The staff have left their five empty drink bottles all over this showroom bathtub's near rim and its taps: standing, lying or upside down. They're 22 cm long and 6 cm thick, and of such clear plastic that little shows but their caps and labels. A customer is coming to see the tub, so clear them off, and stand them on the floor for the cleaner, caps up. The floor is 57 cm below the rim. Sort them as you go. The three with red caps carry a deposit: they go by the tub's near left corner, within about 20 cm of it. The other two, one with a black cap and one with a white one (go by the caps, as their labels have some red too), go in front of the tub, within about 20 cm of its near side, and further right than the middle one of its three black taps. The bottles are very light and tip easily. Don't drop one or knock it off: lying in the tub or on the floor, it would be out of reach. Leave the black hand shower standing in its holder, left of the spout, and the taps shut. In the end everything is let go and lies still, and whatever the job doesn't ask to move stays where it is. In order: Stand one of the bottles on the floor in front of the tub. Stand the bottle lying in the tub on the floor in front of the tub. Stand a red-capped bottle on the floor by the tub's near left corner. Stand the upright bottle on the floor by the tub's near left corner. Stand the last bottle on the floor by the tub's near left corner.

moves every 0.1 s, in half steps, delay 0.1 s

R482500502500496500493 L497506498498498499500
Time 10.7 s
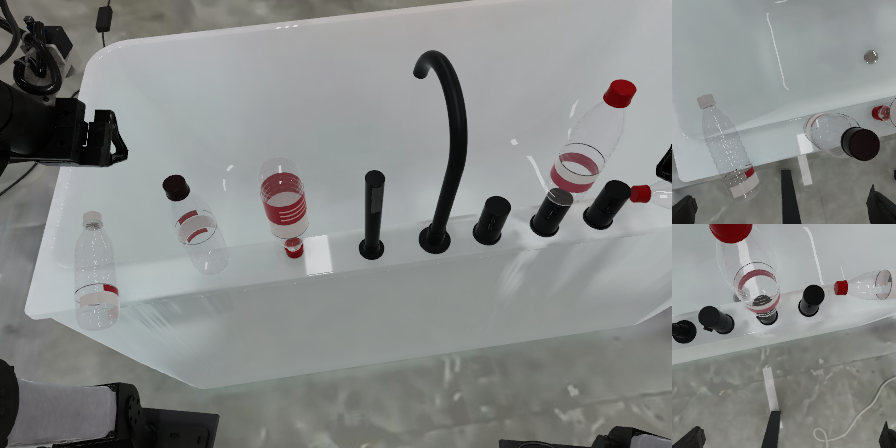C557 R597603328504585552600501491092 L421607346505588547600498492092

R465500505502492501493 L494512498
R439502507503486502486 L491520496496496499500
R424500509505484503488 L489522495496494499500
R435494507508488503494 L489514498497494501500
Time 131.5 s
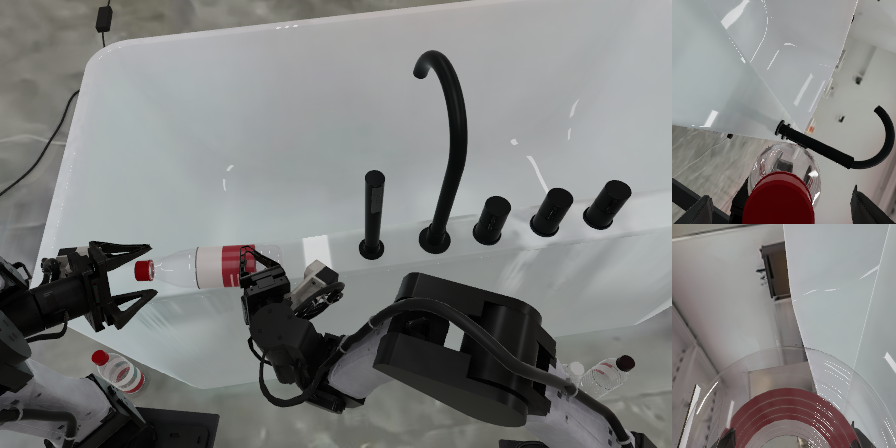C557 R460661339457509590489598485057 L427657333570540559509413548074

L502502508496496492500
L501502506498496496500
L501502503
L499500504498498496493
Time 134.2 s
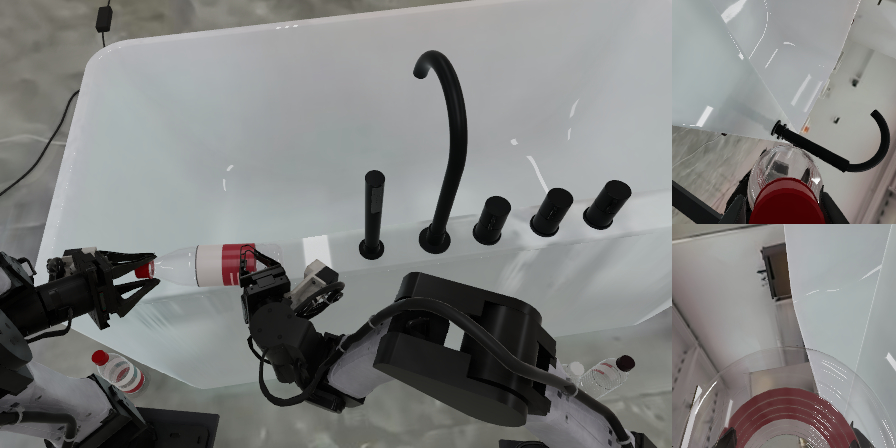C557 R460661339457509590489598485057 L427658334571539559506414550037

hold
R501502498501500498536
R501502498501500498536
R501504498499500502520 L502504497
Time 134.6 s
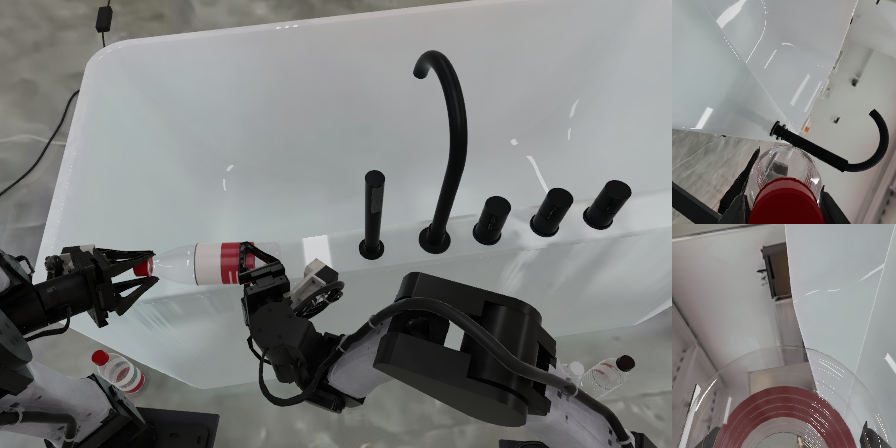C557 R460660339457508590491599486091 L427656335570538560506413549038

L504510493
L506510492
L506510492
R507502486 L506510492
R512500472 L506508492
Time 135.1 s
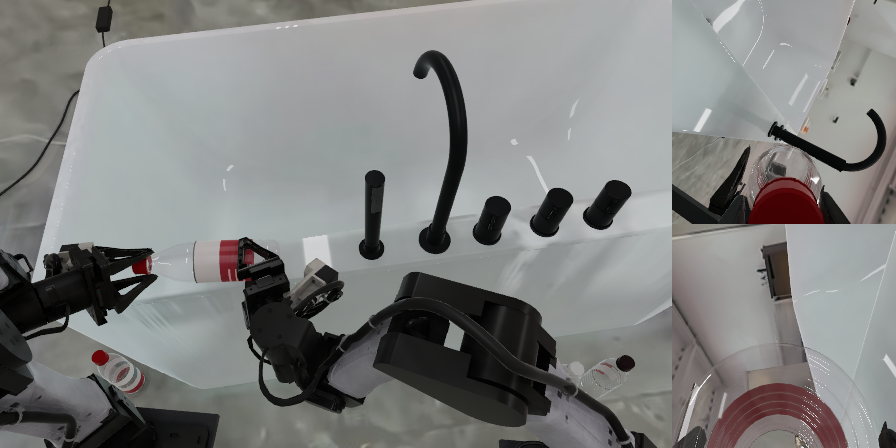C557 R460661339457509590491599486091 L427656335570538560506413549038

R521494451 L504508493
R525480435 L503506495
R534468424501502506500
R538458422502504508500
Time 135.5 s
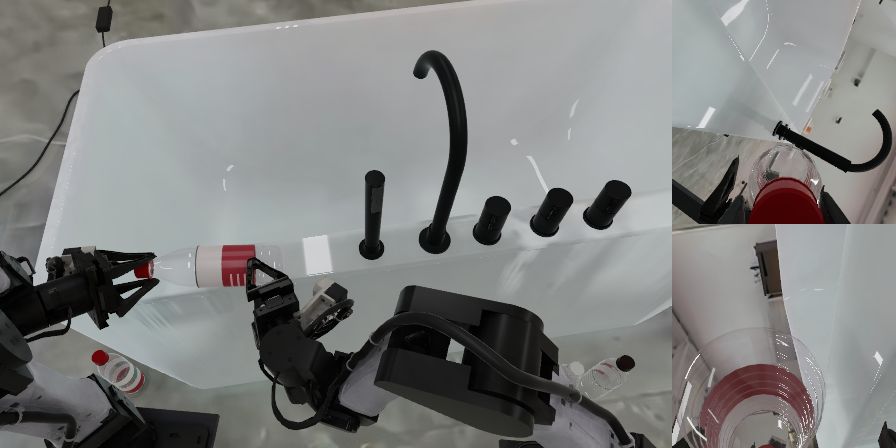C557 R464665331455512589494599484091 L427658334570540559507414550038

R529452450504506512500
R529452457504508512500 L489496498499496494490
R534460458503508509500 L478494493497492493490
R527462467502506508500 L455492489496492495490
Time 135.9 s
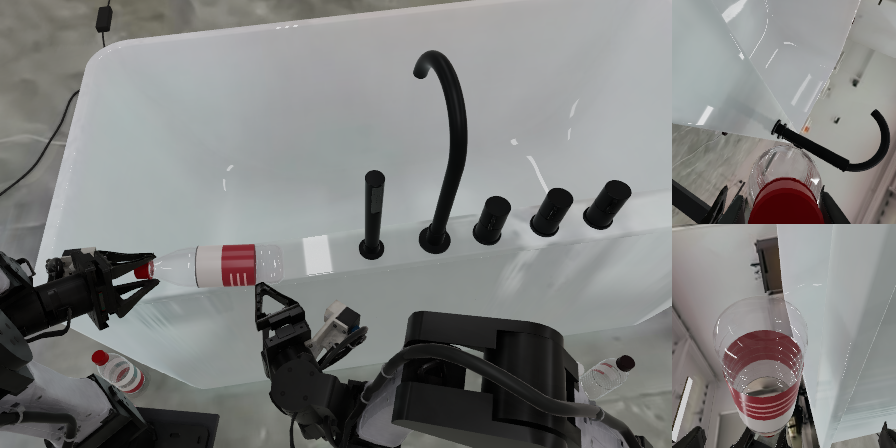C557 R469663319455511588495599485091 L427657333570539559503415552038

R516462484502506511500 L435490489497492498490
R508464498502506511500 L415496486498502506490
R506468502500506510500 L409506477498512513490
R504470501500504510500 L417516473499520519490
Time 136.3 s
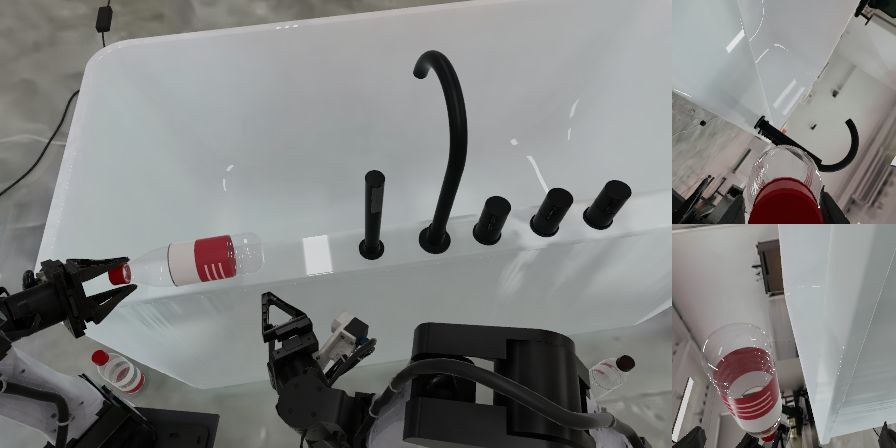C557 R470662317455511589494599485091 L418654330570536561490420559038

R503468499500504510500 L427532458501530527490
R503476499503502507500 L435542446500536529490
R501486498 L436552435497540529490
L446566434498536535490
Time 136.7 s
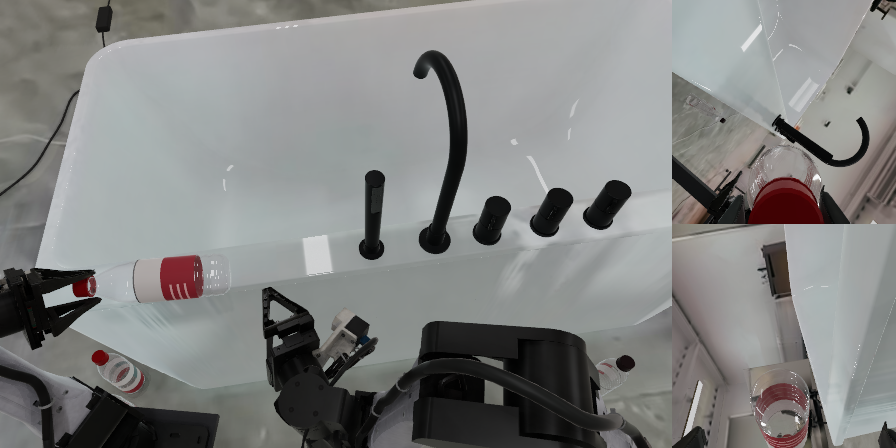C557 R471659317456508590489598486091 L406657325572542555500420561038

L455576435499530540490
L465570445500524536490
L469572450498516535490
L473582450500512536490
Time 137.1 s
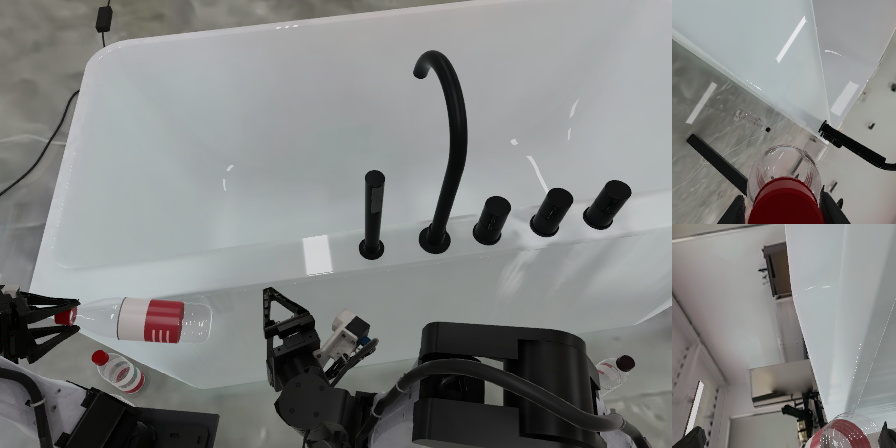C557 R471659317457508590489598486091 L398666318566556550523422558038

L484566460498508528490
L480562462499506523490
L470568465503504528490
L469566467504502527490
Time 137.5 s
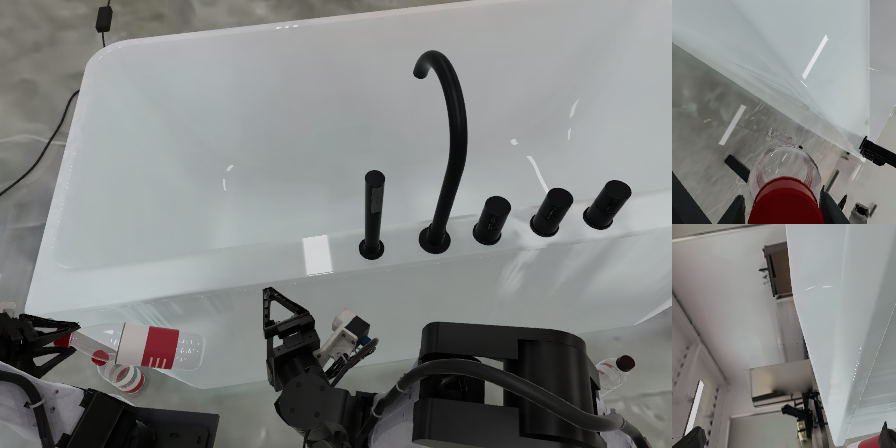C557 R471658317457508590490598486091 L393677313555566552538426555038

L475570466505504518490
L474576468508504510490
L469584467510504510490
L479562474509506508490
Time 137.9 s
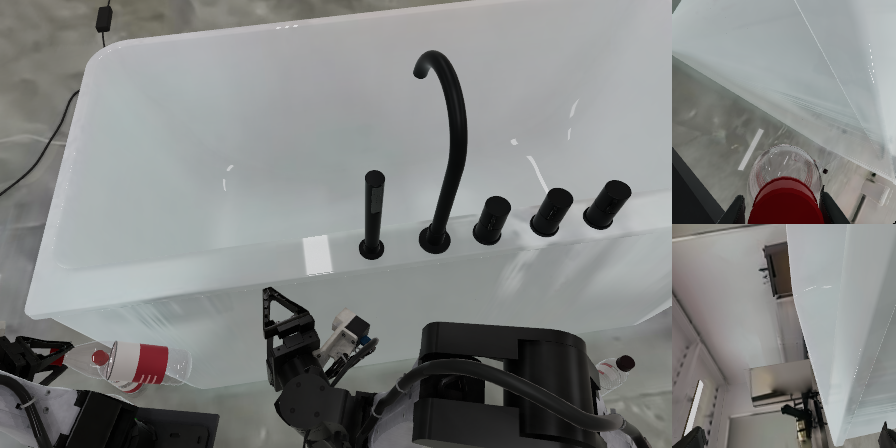C557 R471658317457508590490599486091 L386688310545569557545428553038

L482562480512510511490
L478572485516512516490
L477588484519510515490
L483564489515508513490
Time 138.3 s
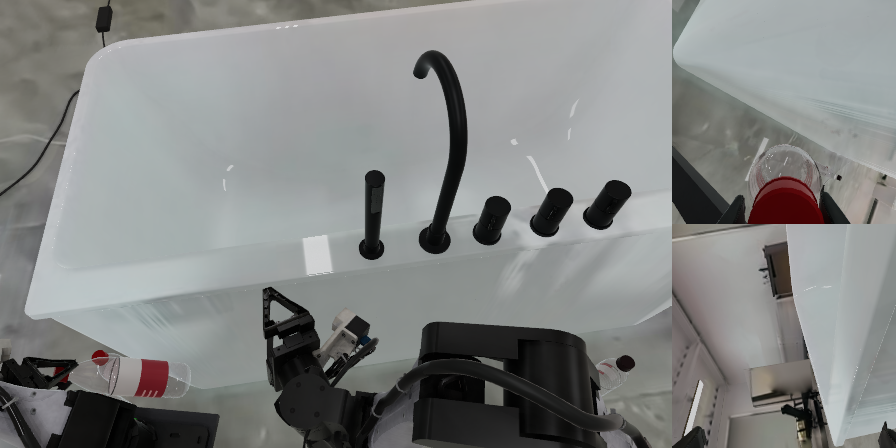C557 R471658317457508590490599486091 L384699307543567560549427547038

L490564493515512520490
L493574500517514528490
L503576499515514525490
L525578495514514519490
